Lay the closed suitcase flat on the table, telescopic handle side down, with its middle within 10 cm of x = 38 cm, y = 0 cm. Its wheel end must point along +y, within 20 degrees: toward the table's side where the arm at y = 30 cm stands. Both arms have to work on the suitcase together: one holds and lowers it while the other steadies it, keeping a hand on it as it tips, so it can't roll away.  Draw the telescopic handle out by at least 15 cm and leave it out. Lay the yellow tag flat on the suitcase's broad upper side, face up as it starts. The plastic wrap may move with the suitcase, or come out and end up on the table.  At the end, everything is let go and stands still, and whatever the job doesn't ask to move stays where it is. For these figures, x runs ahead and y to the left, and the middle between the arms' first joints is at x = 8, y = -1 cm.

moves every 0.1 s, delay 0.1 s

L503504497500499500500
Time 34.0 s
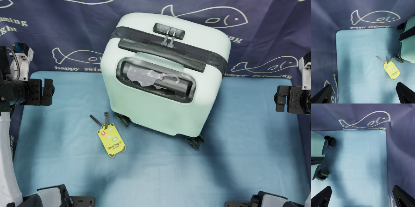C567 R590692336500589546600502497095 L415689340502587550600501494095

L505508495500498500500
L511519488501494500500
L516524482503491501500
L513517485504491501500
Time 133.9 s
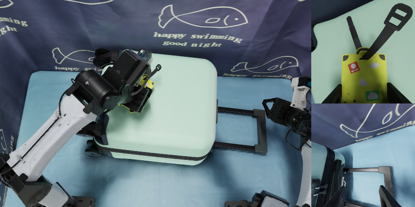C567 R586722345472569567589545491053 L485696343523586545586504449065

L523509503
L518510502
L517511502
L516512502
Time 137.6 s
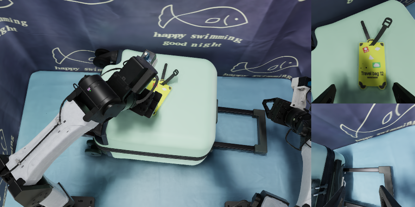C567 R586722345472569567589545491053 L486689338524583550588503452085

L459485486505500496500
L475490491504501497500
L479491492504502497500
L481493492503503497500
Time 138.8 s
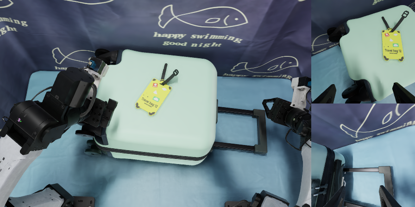C567 R586722345472569567589545491053 L462681330527576558590501456085

L494495496502502498500
L494496497502502498500
L496498498
hold
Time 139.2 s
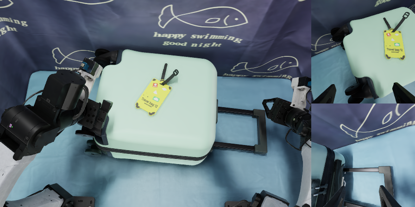C567 R586722345472569567589545491053 L459680330528575560590501457085

L501500499500503499500
L502501500
hold
hold
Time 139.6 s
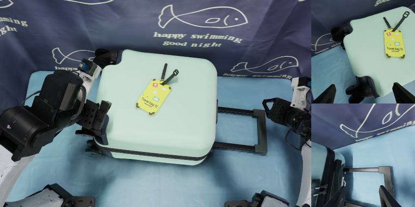C567 R586722345472569567589545491053 L459680329528575560590501456085

L502498500
L501497501
L501498501
L501498501
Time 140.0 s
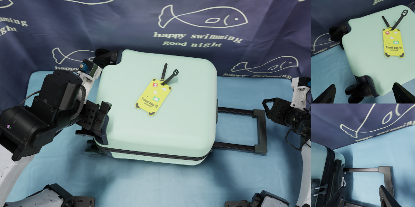C567 R586722345472569567589545491053 L459680329530575559589500455085

L501498501
L501498501
hold
hold
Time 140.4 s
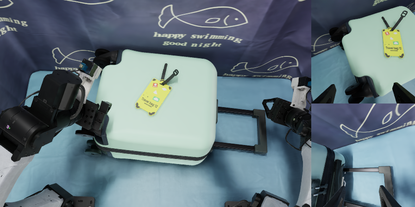C567 R586722345472569567589545491053 L459680329530575559589500455085

hold
hold
hold
hold
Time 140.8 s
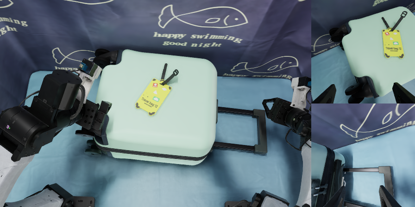C567 R586722345472569567589545491053 L459680329530575559589500455085

hold
hold
hold
hold
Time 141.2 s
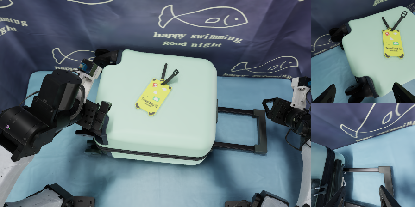C567 R586722345472569567589545491053 L459680329530575559589500455085

hold
hold
hold
hold
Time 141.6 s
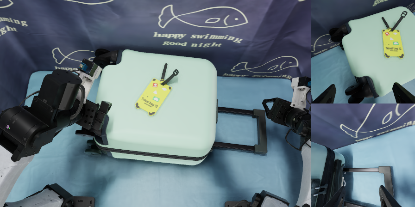C567 R586722345472569567589545491053 L459680329530575559589500455085

done
